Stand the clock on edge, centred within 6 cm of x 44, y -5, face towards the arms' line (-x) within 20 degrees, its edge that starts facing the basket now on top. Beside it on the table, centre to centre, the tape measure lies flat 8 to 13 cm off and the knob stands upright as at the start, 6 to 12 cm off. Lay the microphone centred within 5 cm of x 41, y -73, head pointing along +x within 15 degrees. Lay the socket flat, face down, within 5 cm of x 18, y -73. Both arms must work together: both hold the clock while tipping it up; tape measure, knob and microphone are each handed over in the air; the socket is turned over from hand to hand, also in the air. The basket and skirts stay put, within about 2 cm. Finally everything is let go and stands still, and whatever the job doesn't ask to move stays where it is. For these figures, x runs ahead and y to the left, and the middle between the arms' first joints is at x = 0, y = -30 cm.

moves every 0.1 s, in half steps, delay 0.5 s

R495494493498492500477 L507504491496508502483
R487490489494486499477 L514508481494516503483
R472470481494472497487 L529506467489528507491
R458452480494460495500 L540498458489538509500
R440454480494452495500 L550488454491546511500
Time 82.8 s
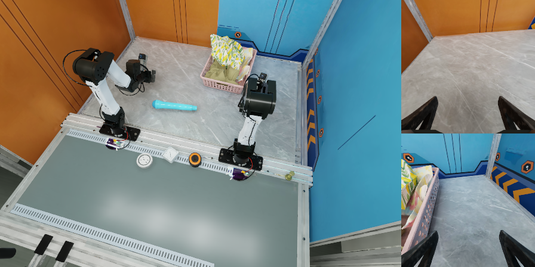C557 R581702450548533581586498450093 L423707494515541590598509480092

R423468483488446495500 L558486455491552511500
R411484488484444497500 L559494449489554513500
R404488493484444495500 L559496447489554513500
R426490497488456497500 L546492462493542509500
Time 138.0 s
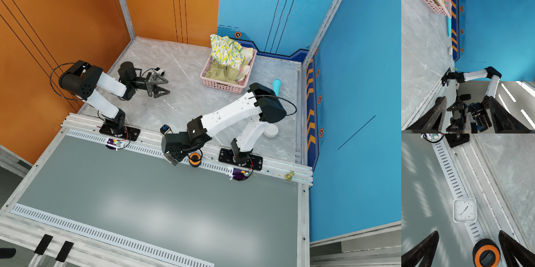C557 R472703361459586532562500579091 L463679429598500479501400503065

R498516498
R500516498
R502516500
R502516500
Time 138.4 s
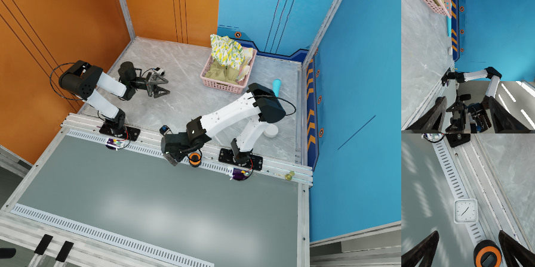C557 R471704360459586531561501579091 L463679429598500479501400503065

R502516500
R502516500
R502516500
R502516500
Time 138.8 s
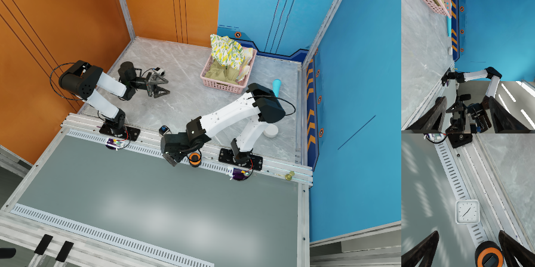C557 R471704360458585531561501579091 L463679429598500479501400503065

R502514500
R500506500
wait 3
R488512497498498500500
R478522494496494502500
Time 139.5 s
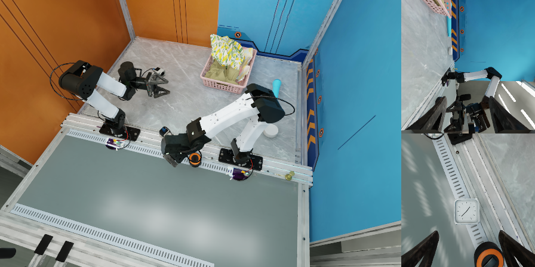C557 R471705360459586531560500580091 L463679429598500479501400503065

R472540499496494502500
R469548505496494502500
R471546509498496504500
R471542507497496506500
R473534506497496508500
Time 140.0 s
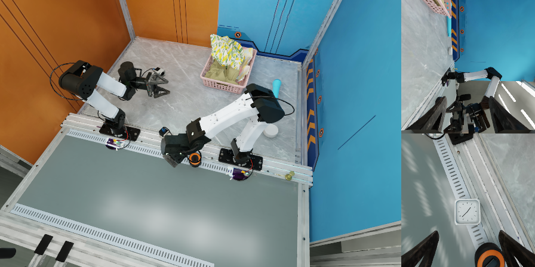C557 R470707360459586530559500581091 L463679429598500479501400503065

R475530506497498506500
R480522504499498506500
R482518502
R488510501
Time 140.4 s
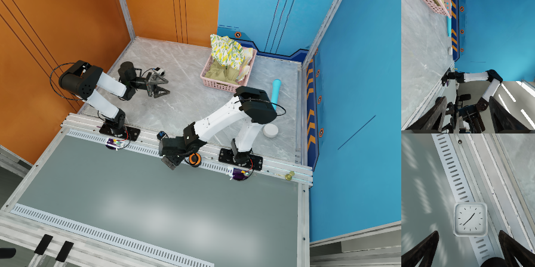C557 R467715361460587528557500582091 L463679429598500479501400503065

R492504501
R494496503500502504460
R493494505500502504460
R497496506500502502460
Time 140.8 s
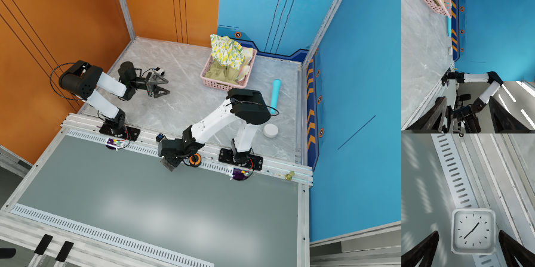C557 R465720361458587527556501583091 L463679429598500479501400503065

R497496506500502502460
R499496506500502502460
R500496504500502502460
R494482501
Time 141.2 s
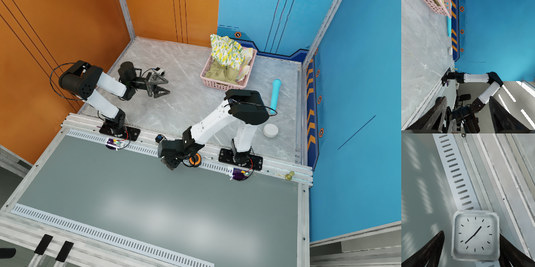C557 R464721361457586527556502583057 L463679429598500479501400503065

R490468499500500504490
R488448501
R488430501
R486410501499502508490
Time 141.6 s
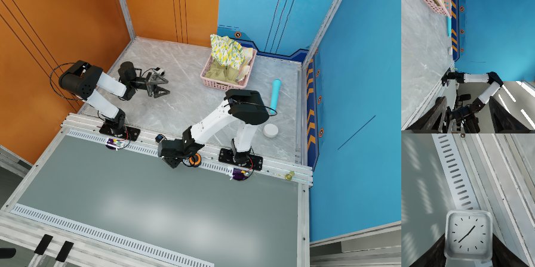C557 R464721362457586527556502583057 L463679429598500479501400503065

R490402501499502508490
R498416502
R504434502
R506456503
R504470502
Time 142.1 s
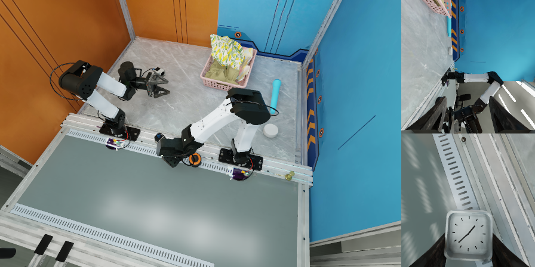C557 R463715361457586527556502583057 L463679429598500479501400503065

R502476504
R501478506502504504490
R503480508502504504490
R507484511504506502490
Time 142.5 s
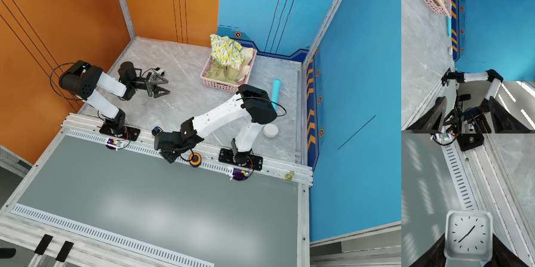C557 R463707361457586527556502583057 L463679429598500479501400503065

R505482509502506504490
R503482508502506504490
R501480508504506504490
R501480508502506504490
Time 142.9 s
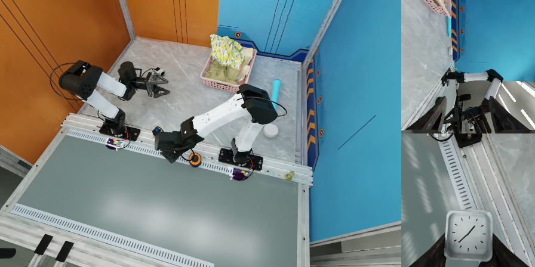C557 R465707362459587527556501583057 L463679429598500479501400503065

R499480508501506506490
R497480510501506506490
R497480508501506506490
R497480508501504506490
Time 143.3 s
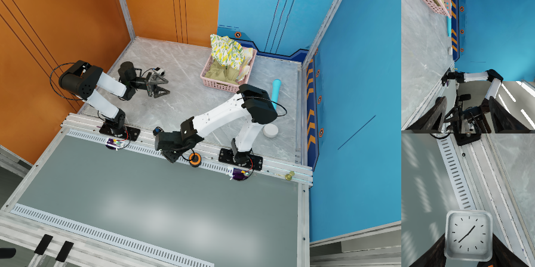C557 R465708362460587528556500583057 L463679429598500479501400503065

R497478508501506506490
R497478508501506506490
R497478508501506506490
R497478508501506506490
R495478508501506508490
R495480508501504508490
R493480507503504508490
R495482508503504506490
R495482508503504506490
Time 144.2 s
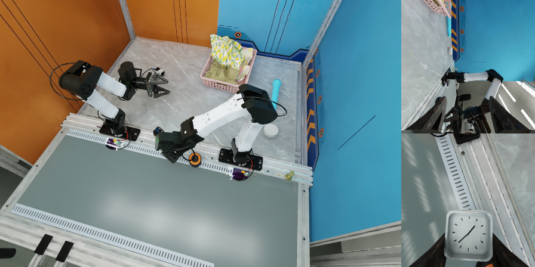C557 R466708362460588528556499583057 L463679429598500479501400503065

R495482508501504506490
R496464526501500506490
R496444546501496506490
R501424574500480504490
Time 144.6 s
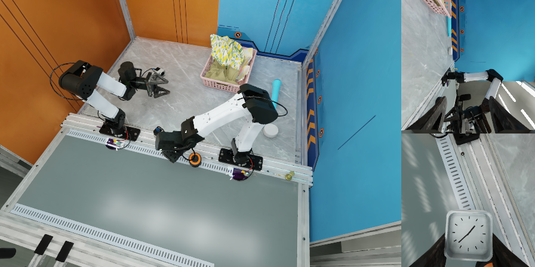C557 R466707362460587528556500583057 L463679429598500479501400503065

R504410587496462502490
R506416583496450500490
R508430565496442498490
R508444547496440498490
R514452543494438497490
R515454550494440499490
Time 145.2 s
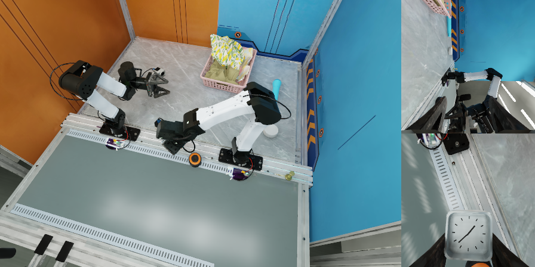C557 R467700374459587527556501583057 L463679429598500479501400503065

R516458548496442500490
R518464544494442499490
R524466542494442501490
R526464543494444503490
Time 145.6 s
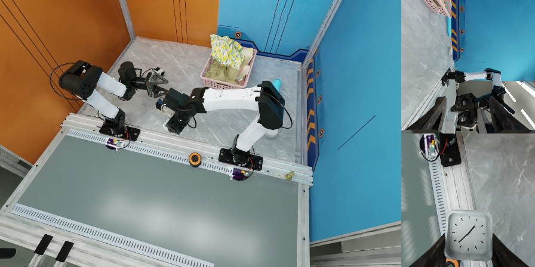C557 R470691388456588517539502592057 L463679429598500479501400503065

R524464544493444507490
R522464542491442509490
R521466538491446511490
R512470539491446513490
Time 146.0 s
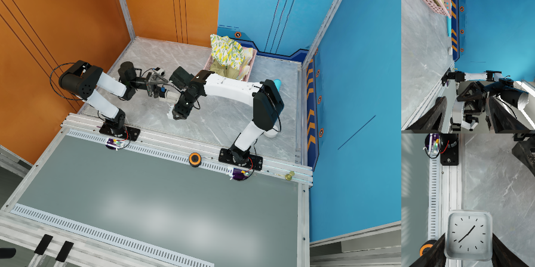C557 R474686401455589507521503598057 L463679429598500479501400503065

R505474535491450513490
R499478532491454513490
R497482516491462513490
R495486508491470511490
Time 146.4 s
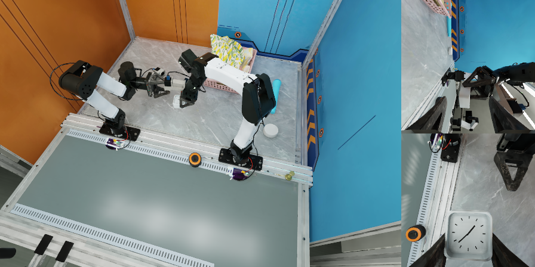C557 R479681414454589498501503600057 L463679429598500479501400503065

R494488503491476511490
R491490505493480509490
R492492503493484509490
R492492501491488509490
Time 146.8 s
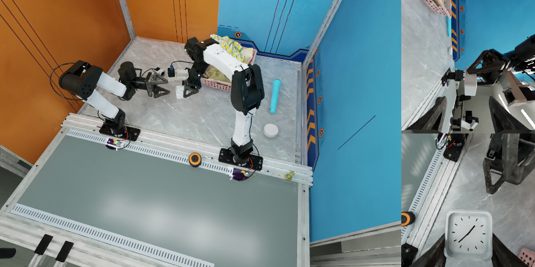C557 R480679425452587489483503598057 L463679429598500479501400503065

R492492495491492509490
R493492491489494507490
R493492487489496507490
R493498489491496505490
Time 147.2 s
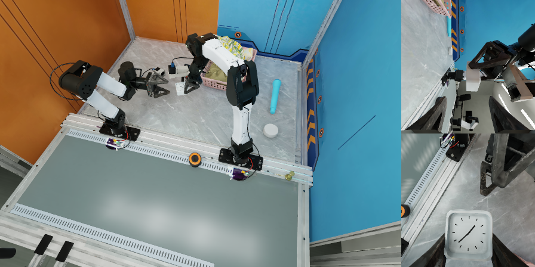C557 R480678428452586486473501596057 L463679429598500479501400503065

R495504491492496503490
R495510493494496501490
R495510493492496501490
R495510491492496501490
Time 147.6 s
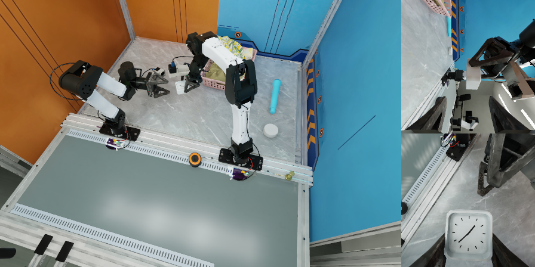C557 R479678430451586485471500596057 L463679429598500479501400503065

R497510492492498501490
R497506492492498501490
R497506490492498501490
R497506490492498501490
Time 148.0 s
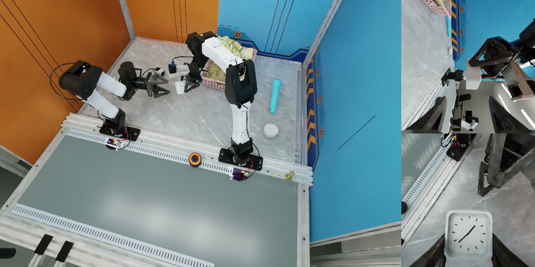C557 R479678430452586485470500595057 L463679429598500479501400503065

R497506490492498501490
R497506490492498501490
R497506488492498501490
R499506488490498501490
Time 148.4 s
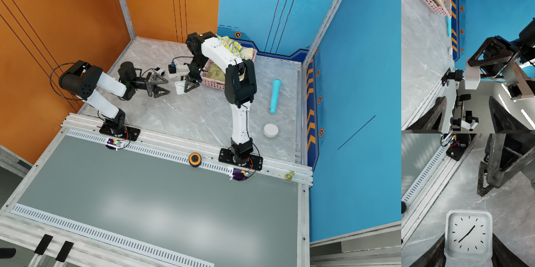C557 R479679430452586485470500595057 L463679429598500479501400503065

R499506490492498501490
R497506490492498501490
R497504490492498501490
R497504488492498501490
R497504494494498501490 L510496499504502500500
R496504500498498502490 L518492498506502499500
R496504498 L538486498508502499500
R496504498 L550486501508500499500
R496504496 L540494506506496501500
R500502496496500500490 L535498509504492500500
R503500494 L533502509502492500500
R503500494498500500490 L529500509502494498500
R503500494 L529500509502494498500
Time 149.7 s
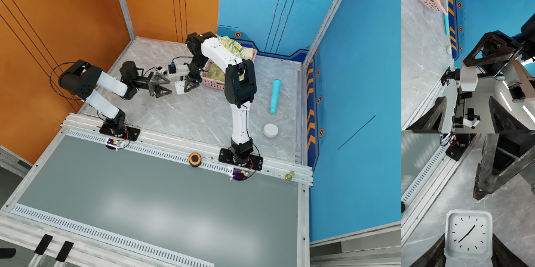C557 R479679431451586486470499595057 L468677427597500475499400497065

R501500494 L525498508502494498500
R501500494 L526494506504494498500
R501500492 L521494508504494496500
R501500492 L519496510502494498500
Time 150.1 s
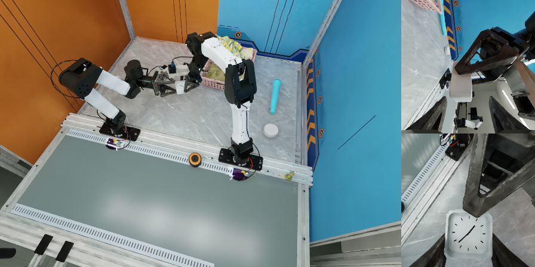C557 R479679431451586486470498595057 L473676426597500475499400495065

R503500492 L513500509
R503500492 L509496509
R501500492 L505502509498496502500
R501500492 L503510508496496504500
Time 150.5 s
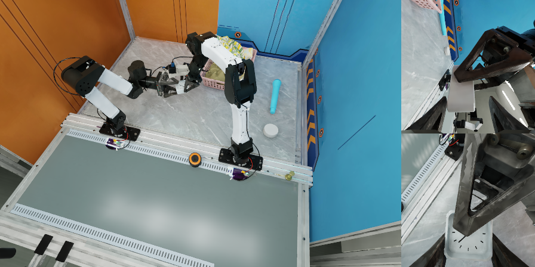C557 R479679431451586486470498595057 L476676426597500476499400495065

R501500492 L501514506493498505500
R501500492 L501514506493498505460
R501500492 L501514506493498505460
R501500492 L502512504493498505460
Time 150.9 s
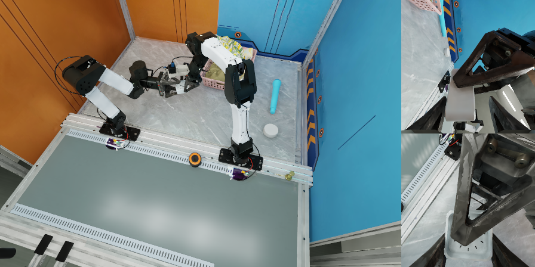C557 R479679431451586486470498595057 L478676426597500477499400495065

R503502494 L502502504498498500472
R503502494 L502502504498498500473
R503502494 L501502506498498500473
R500502496 L501502506
